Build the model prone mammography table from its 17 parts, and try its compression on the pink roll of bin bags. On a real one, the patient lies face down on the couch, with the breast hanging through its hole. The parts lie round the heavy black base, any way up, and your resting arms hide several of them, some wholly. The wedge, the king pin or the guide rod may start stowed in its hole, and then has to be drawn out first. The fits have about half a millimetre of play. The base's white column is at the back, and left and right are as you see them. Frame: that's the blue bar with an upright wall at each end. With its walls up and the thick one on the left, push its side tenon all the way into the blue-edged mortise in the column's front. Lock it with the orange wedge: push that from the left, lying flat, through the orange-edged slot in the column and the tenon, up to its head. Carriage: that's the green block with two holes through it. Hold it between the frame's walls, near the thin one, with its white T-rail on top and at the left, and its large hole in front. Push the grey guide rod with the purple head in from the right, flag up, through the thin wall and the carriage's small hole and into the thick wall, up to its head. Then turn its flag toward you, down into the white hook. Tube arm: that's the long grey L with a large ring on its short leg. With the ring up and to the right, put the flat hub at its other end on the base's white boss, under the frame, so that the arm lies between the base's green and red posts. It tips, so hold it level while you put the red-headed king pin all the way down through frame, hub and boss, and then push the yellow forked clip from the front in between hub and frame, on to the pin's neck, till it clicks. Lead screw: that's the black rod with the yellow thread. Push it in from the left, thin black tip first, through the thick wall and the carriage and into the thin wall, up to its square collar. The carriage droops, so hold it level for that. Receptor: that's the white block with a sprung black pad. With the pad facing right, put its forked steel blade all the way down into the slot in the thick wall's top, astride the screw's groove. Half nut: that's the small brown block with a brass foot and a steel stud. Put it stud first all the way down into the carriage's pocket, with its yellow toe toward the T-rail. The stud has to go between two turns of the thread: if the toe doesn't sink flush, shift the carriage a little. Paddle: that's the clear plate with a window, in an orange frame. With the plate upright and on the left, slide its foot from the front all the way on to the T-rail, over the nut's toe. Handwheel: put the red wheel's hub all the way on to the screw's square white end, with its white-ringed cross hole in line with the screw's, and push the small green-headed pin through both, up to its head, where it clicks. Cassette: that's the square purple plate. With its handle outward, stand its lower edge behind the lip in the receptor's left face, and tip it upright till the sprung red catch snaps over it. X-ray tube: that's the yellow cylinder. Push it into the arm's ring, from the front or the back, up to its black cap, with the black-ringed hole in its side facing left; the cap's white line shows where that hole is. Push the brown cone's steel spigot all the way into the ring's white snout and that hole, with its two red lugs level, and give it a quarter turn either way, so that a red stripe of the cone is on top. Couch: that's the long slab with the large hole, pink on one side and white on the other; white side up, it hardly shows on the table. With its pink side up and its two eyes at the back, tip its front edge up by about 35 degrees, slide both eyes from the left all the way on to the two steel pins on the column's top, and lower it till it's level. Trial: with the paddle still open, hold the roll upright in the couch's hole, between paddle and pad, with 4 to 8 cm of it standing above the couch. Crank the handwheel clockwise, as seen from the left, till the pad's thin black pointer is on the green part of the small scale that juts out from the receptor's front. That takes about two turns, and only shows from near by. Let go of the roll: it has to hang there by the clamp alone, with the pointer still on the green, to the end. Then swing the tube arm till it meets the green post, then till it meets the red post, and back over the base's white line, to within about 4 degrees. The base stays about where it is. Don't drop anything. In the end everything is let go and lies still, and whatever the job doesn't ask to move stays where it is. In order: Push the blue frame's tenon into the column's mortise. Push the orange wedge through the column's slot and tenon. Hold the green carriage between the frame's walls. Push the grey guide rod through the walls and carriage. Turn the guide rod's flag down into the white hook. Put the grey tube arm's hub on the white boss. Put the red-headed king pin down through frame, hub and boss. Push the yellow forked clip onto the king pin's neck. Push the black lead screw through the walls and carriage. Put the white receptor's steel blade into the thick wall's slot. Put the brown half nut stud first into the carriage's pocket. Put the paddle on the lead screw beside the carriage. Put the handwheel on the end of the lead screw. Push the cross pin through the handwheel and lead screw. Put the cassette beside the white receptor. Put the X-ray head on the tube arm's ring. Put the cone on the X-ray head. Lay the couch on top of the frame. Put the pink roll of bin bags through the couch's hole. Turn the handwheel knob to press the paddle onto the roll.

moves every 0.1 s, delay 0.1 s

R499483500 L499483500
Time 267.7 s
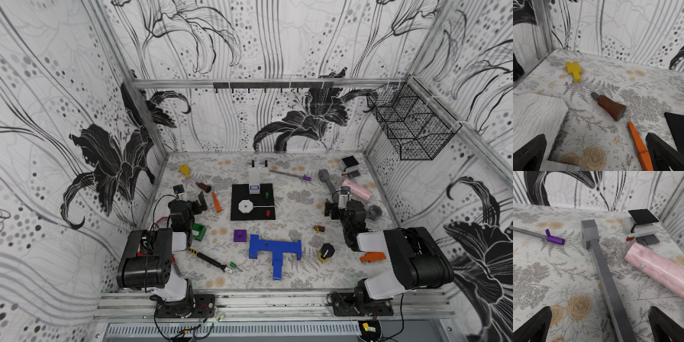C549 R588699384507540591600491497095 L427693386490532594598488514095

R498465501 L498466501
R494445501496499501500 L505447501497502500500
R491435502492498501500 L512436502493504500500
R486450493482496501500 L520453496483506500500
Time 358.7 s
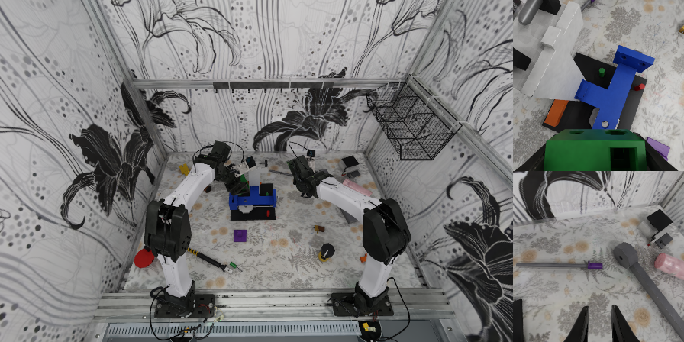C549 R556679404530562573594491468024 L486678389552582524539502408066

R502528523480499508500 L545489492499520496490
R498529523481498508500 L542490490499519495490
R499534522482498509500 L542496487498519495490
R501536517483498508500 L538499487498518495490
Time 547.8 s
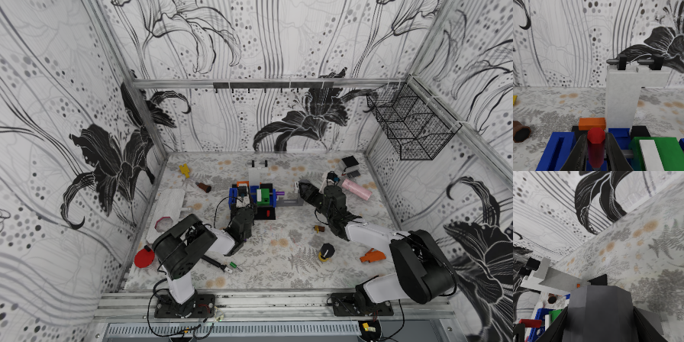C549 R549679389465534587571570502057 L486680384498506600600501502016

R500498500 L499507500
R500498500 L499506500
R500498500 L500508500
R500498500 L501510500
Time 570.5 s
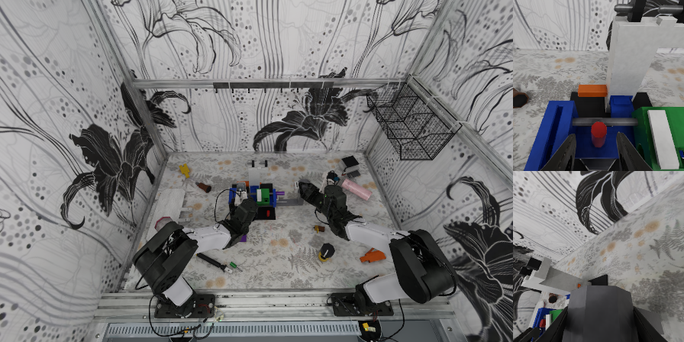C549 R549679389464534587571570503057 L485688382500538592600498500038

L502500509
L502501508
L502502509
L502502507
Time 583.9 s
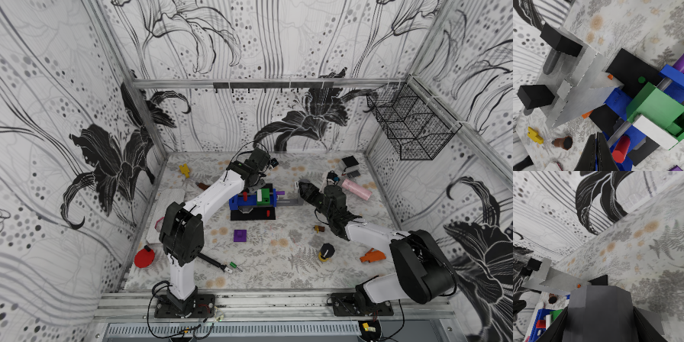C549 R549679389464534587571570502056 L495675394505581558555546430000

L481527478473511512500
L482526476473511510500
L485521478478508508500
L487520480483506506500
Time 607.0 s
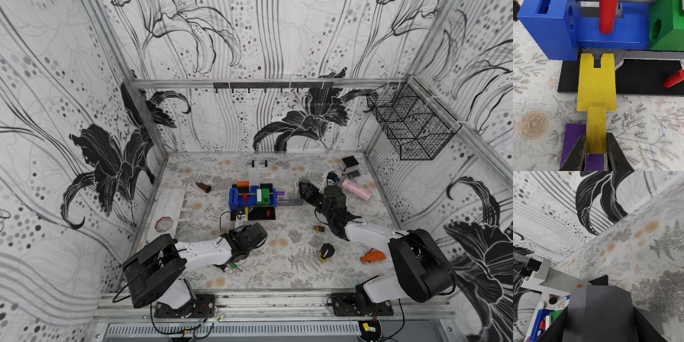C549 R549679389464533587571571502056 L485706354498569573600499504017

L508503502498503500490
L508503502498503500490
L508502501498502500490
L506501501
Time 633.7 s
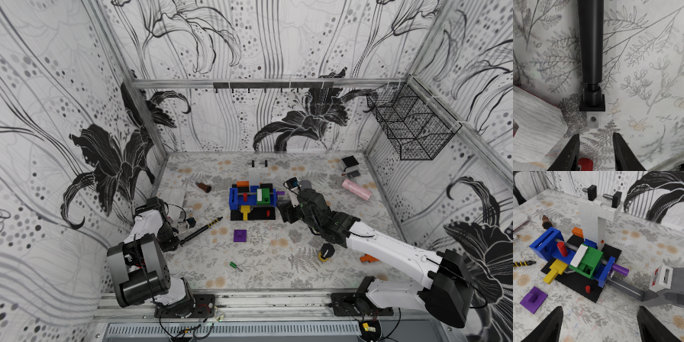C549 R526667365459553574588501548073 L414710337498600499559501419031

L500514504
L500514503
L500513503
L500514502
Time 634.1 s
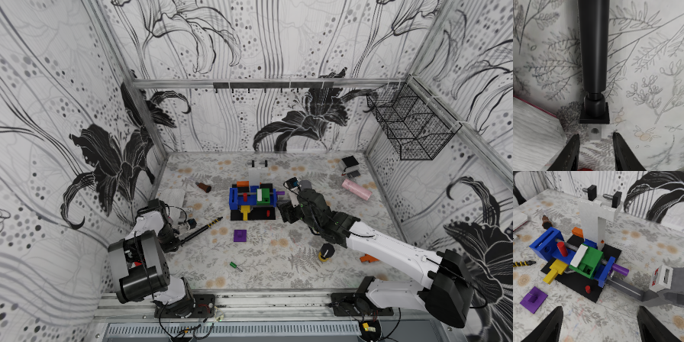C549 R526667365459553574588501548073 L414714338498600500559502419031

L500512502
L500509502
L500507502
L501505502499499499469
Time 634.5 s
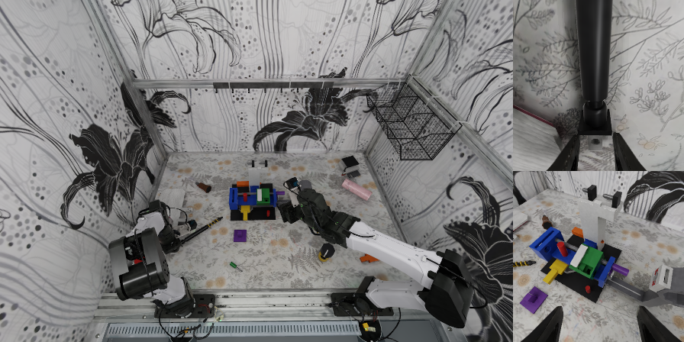C549 R526667365459553574588501548073 L414716338497600501559502419031

L501505500499499498469
L502505500499499498488
L502505500499499498489
L502505500499500498489
L502505500
L502505500
L502505500
L502505500
L502505500
L502505500
L502505500
L502505500
L502505500
L502505500
L502505500
L502504500
L502504500
L502505500
R496503504499495494500 L501492501499500499490
R493505508499490489500 L499480502500500500490
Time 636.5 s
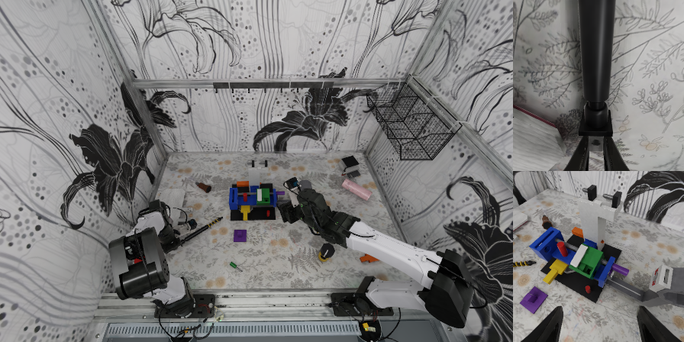C549 R526667365459553574588501548073 L414716338497600501559502419012

R489506511499486485500 L498466507503502499490
R487505511499484484500 L496454514507503500490
R489503507500485487500 L496457514508503500490
R489504506499484487500 L495467521512507499490
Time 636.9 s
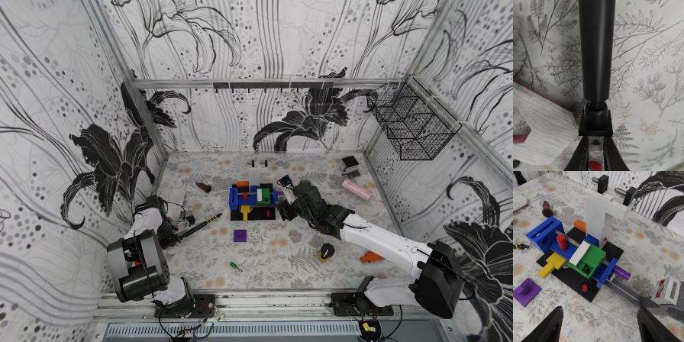C549 R523669368459560569582491557073 L412709341497600503558504418012

R488506507499482486500 L494479527515510498490
R486507510499480485500 L491484536519513499490
R486509510499478484500 L487485545524515501490
R488511509499477484500 L485484551526516503490
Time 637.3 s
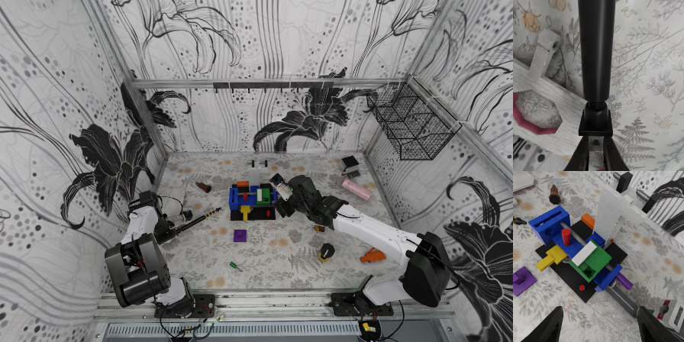C549 R520671371457566562571482569073 L411705346499599513551512415012

R488511509498476485500 L484485552527517505490
R489512508498475486500 L483485551527517506490
R489512508498474487500 L483485549527517507490
R489513507498473488506 L484485545526517508490
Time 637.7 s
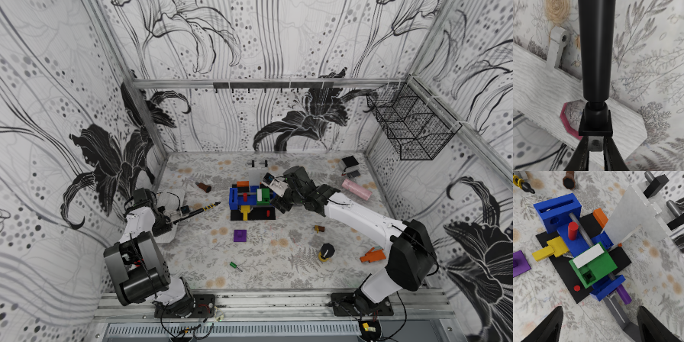C549 R516674376455572552552474581073 L406703358499594535538532413012

R489514506498473488506 L486484544525517510490
R489516506498473490507 L487481542525517511490
R489517506497472491500 L488478541525517512490
R488522507497472492500 L494476539525517513490
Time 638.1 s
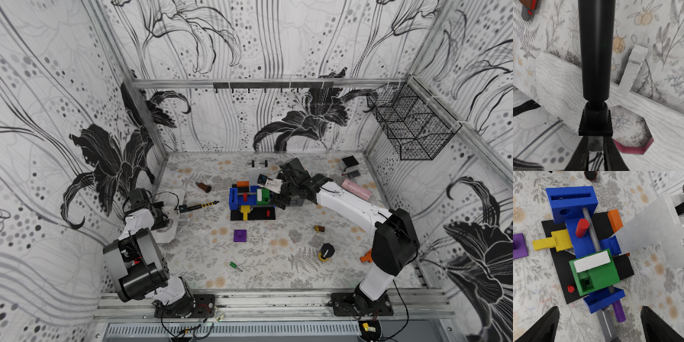C549 R513677380452578541529470591081 L402701368498585552522552417012

R488523507497473493500 L500475537524516513490
R491520501497478495500 L503477530519513511490
R491518498497484497500 L507480522515509508490
R491514496497490499500 L512482517511506505490
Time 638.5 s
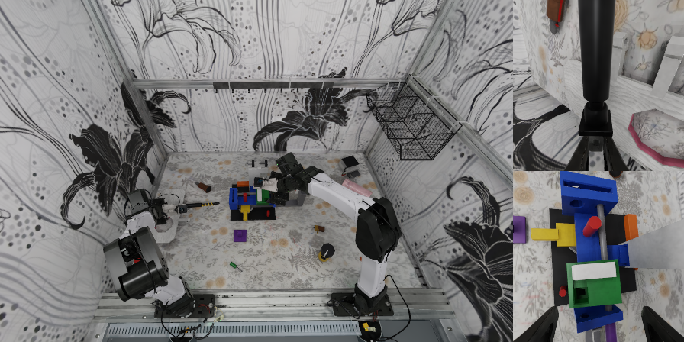C549 R510683383450582529506470595082 L401699376497576565506565425012

R490513498498493500500 L514485511508504503490
R490513499498495500500 L512483510508502502490
R490511501498496501500 L508481509508500502490
R489510502498496501500 L506481508508499502490
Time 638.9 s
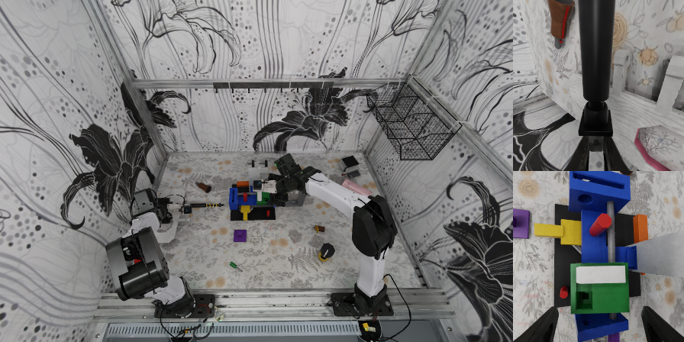C549 R509686383450583526502471596082 L406699377500574567501567426012

R488510501499496501500 L505481508507498502490
R488509501499496502500 L505482507507498502490
R489507500499496502500 L502482507507498503490
R490506499499497502500 L499483506507498503490
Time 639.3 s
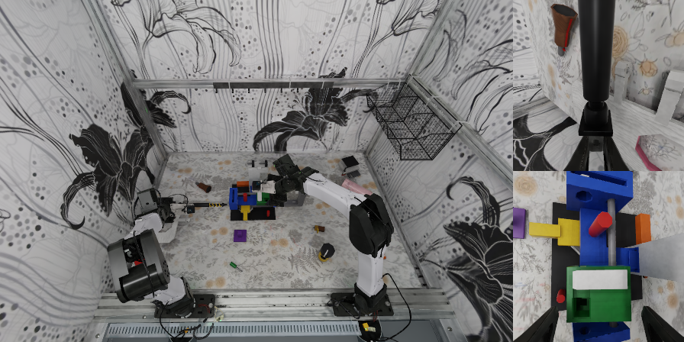C549 R508688384450583526501471596082 L409699378501574568501568426012

R491505498498497501500 L496482507507498502490
R492505497498497501500 L496482507507498502490
R492505497498497501500 L496482507507498502490
R492505496498497501500 L497482507507498502490
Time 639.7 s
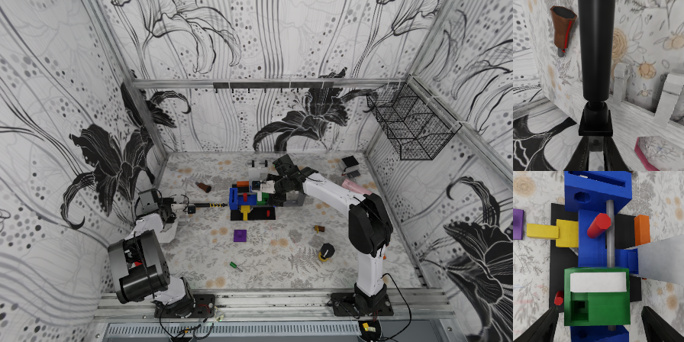C549 R508689385449582526501470596082 L410699378500573568501568427012

R493503497499497501500 L497484506506498502490
R495501498 L498490504504499501490
R497499499 L499496502
hold
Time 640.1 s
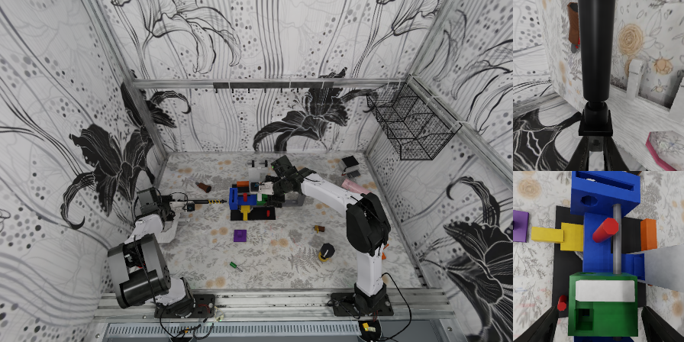C549 R506690384448582523499472596082 L409695379498569572501572431012

hold
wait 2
R495506503
R491512505
R490515506
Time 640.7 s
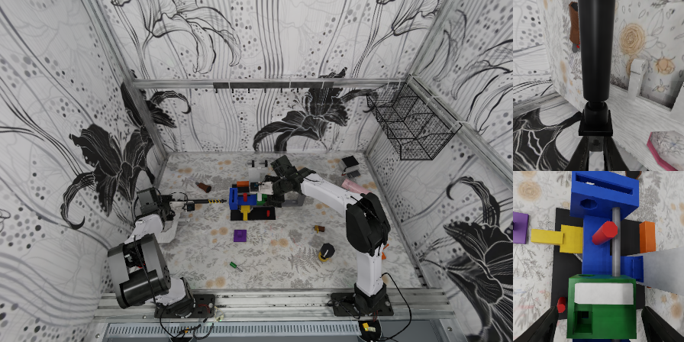C549 R505690384448582523498471596082 L409695379498569572501572431012

R492515506
R494511506
R494507506
R495505505
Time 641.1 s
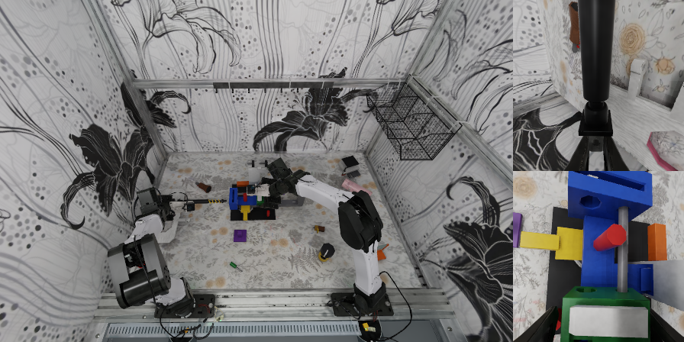C549 R503695385448582522497472596082 L409695379498569572501572431012

R496506505
R496507505
R496508505
R497507504
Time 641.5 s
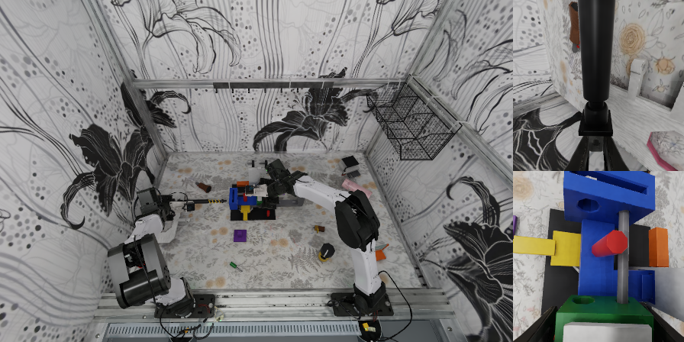C549 R501697386447582522496471596082 L409695379498569572501572431012

R499504503499503500500
R501501503499503500500
R502500503500503500460
R502501503500503500460
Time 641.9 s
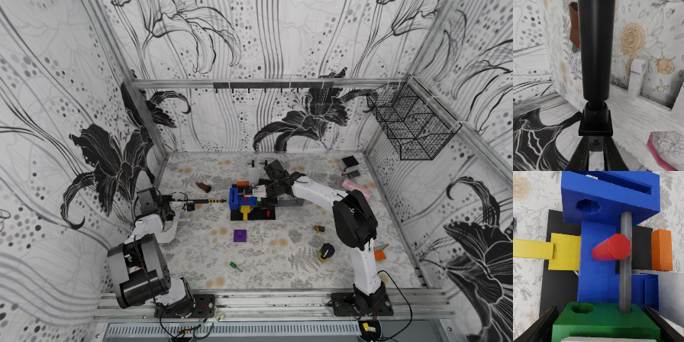C549 R499698386447582523496471596074 L409695379498569572501572431012

R503502501499503499460
R503503501499503499460
R503503500499502499460
R503503500
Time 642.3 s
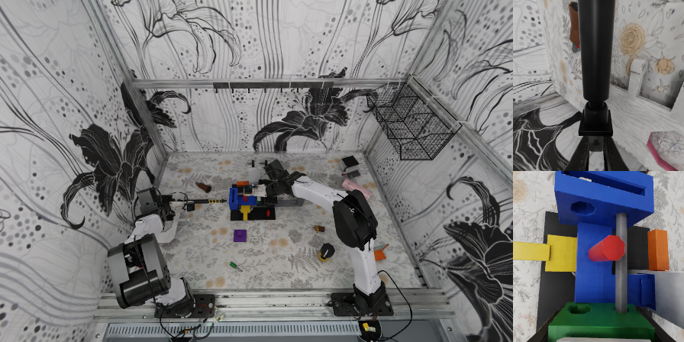C549 R499698387447581523497471596066 L409695379498569572501572431012

R503502500
R503502500
R503502500
R503502500
R503502500
R502502500
R502502500
R502502500
R502502500
R502502500
R501502499
R501502499
R501502499
R501502499
R501502499
R501500500494500500490
R502499501489500500490
R500498499484500500490
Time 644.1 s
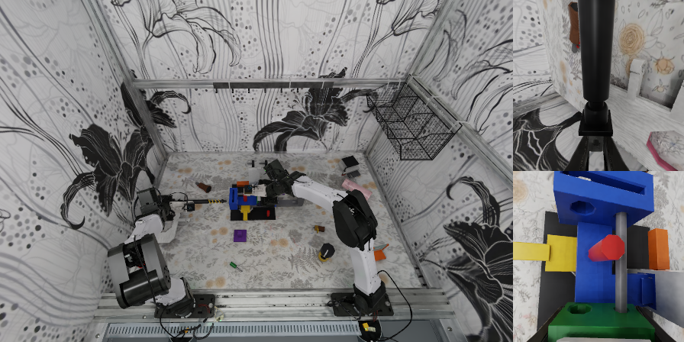C549 R499698387447582522498473596066 L409695379498569572500572431012

R500498498481500501490
R500498498481500501490
R500497498480500501490
R501498498486500501490
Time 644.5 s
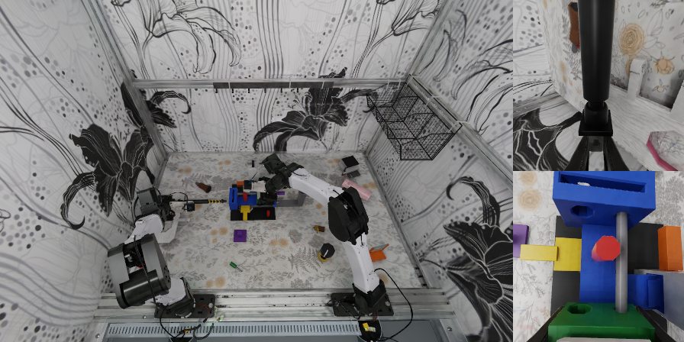C549 R499697386448585507497490599066 L409695379498569572500572431012

R501499498491500501490
R500500499496500502490
R500499500497500502490
R500499500497500502490
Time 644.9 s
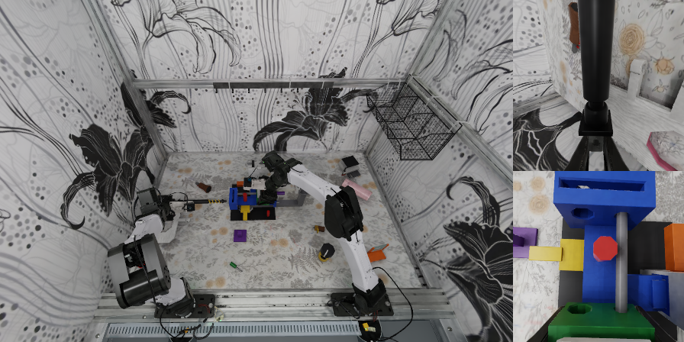C549 R499697386448586501497497600066 L409695379498569572500572431012

R500499500496500502490 L502501502
R499498500495499503490 L505502503499500501490
R500498500496499503490 L505503503
R500499499497499502490 L503503502
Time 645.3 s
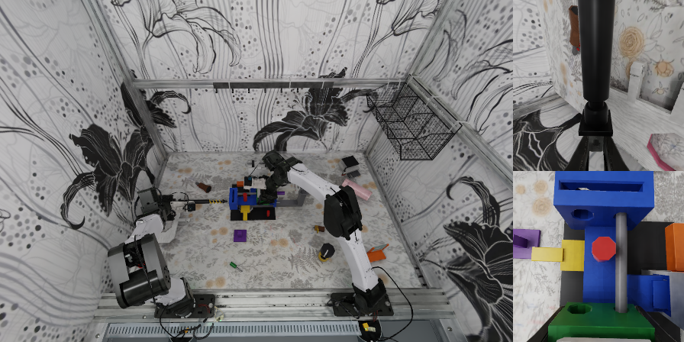C549 R499697386447585498498501600066 L410695380499569572499572431012

L497503501499497500490
L496503500499496500490
L496503500499496500490
L496503500499497501490
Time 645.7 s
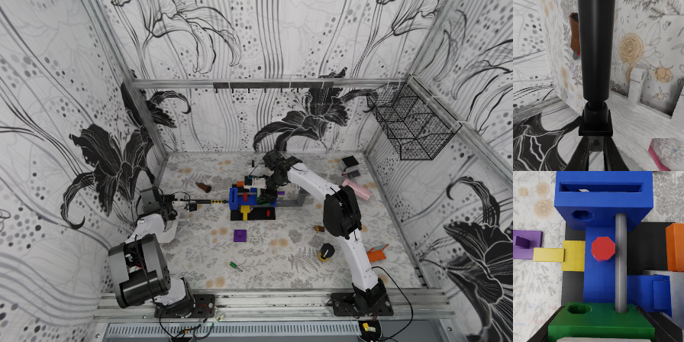C549 R499697386447585497498502600066 L411695380500569572499572431012

L496502500
L497502500
L498501501
hold
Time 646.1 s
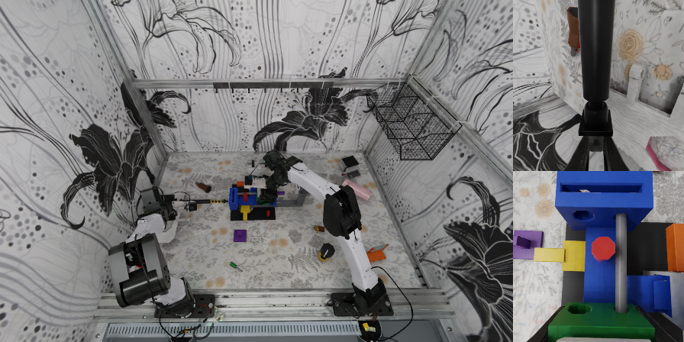C549 R499697386446584497497502600066 L410695380498570571500571430012

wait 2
L500498501
hold
R500500499501500500490 L501498501
R500500499503500499490 L503498500
L504498500
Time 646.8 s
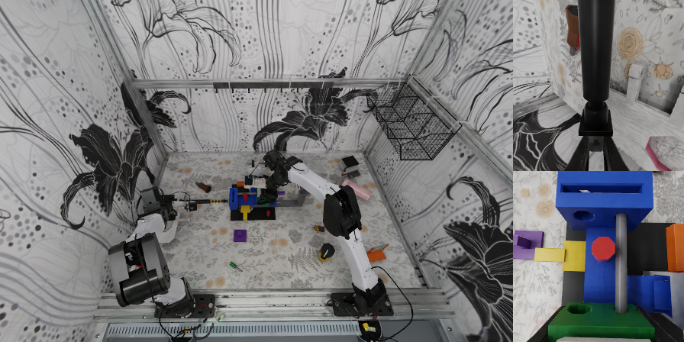C549 R499697386446584496497503600066 L410696380497570571500571430012

L504498500
L503498499
L503498499
L503498499
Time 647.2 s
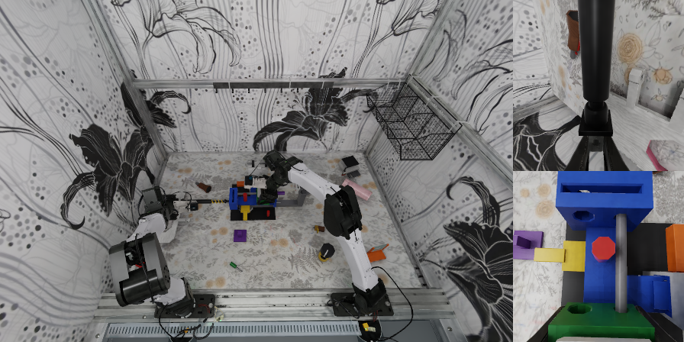C549 R499697386446584497497502600066 L411696380498570571500571430012

L503498498
L504498498
L506498498
R502500501 L507498497
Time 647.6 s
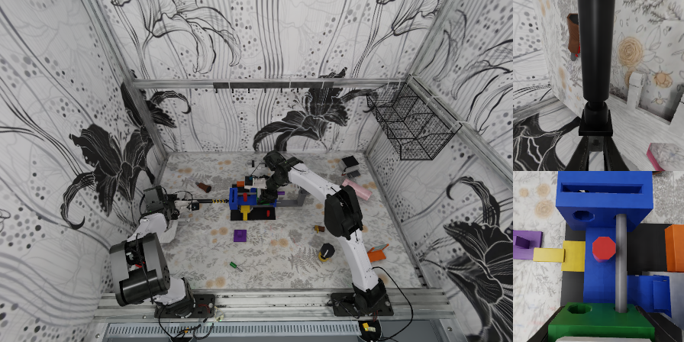C549 R499697386445584498497501600066 L413696381498570571500571430012

L507497497
L506496497
L506496497
L506497498
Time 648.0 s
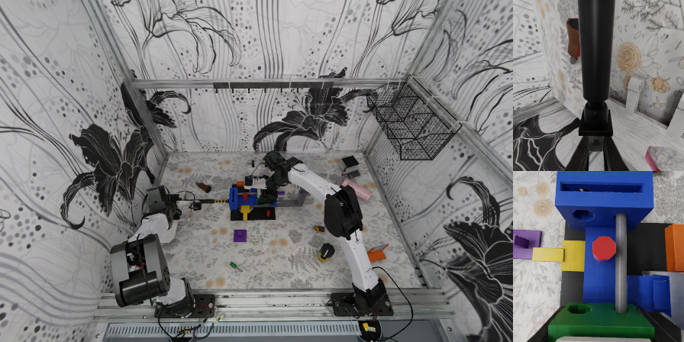C549 R499697386446584498497500600066 L414696380497571571499571429012

L506498498
L506498498
L506498498
L506498498
L506497498
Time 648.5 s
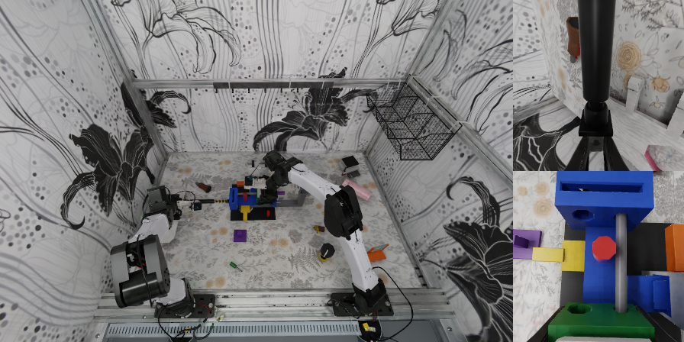C549 R499697386446584498497500600066 L414696380496571571500571429012

L506498499
L505499500
L505499500
L505500500
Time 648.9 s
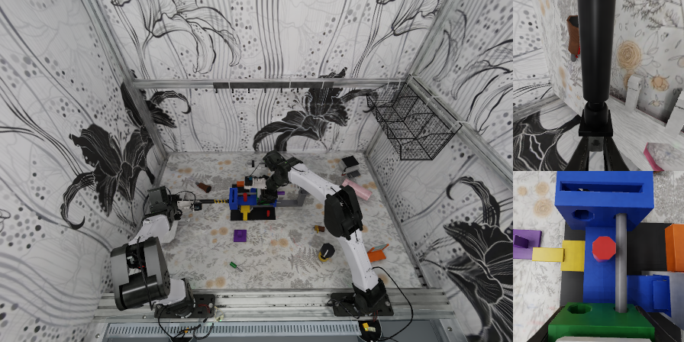C549 R499697386446584498497500600066 L414695380495570571500571430012

L505499501
L505499501
L505499501
L504499501
L503499501
L494500499
L493500498
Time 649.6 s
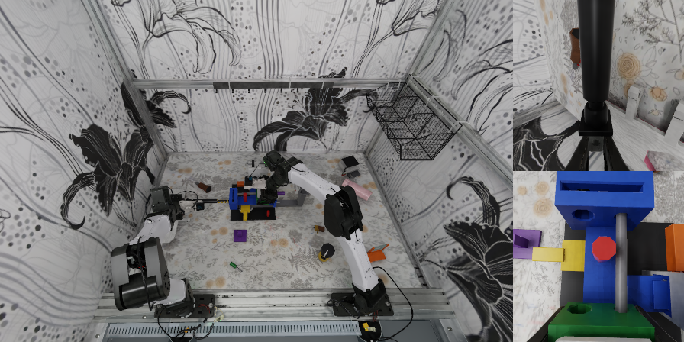C549 R499697386446584498497500600066 L418695380498570571500571430012

L495500499
L495500499
L495500499
L496500499
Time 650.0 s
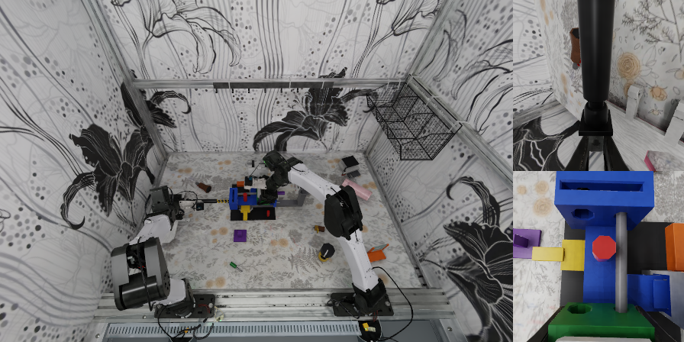C549 R499697386447585498497500600066 L417695380499570572500572430012

L497500499
L498500500
hold
R500499499499499501490 L506500499499498501490
L514501499498497501490
L522501499498497501490
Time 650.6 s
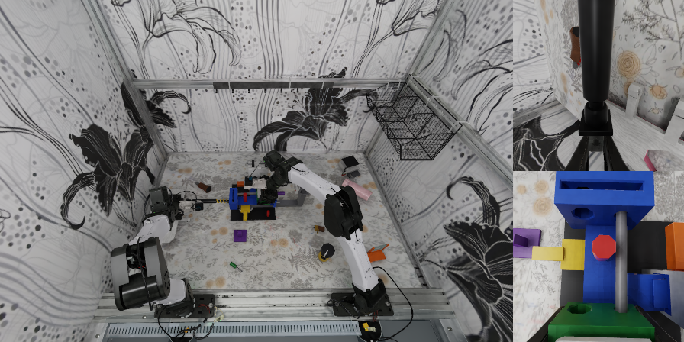C549 R500697386447585498497500600066 L418695380499570571500571430012

R498499499 L527501499499497501490
R498499499 L526502497499496500490
R498498499 L525503497499495500490
R498499499 L515502498499495501490
